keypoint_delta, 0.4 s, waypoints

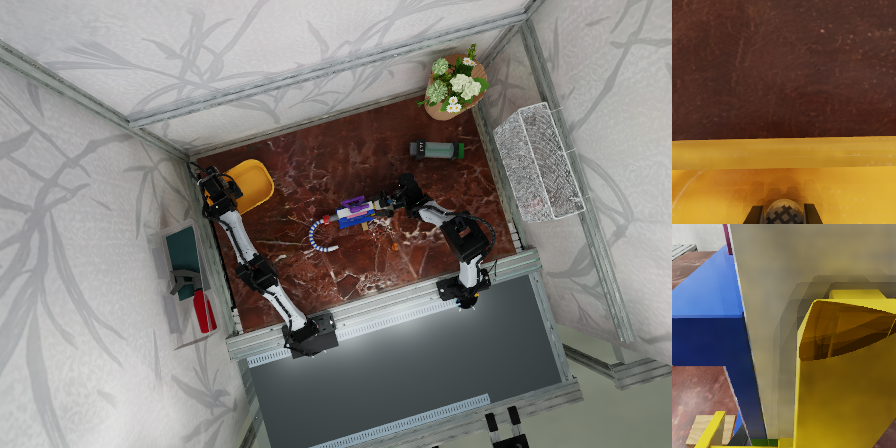R 117 1326 120, -93 25 -26, -27 0 96, 41. L -421 1354 205, -22 89 40, 87 0 49, 20. Camera 1378, 0 100 5, 100 0 0

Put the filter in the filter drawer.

R500501501497499510502498488 L500499500497502496505502500
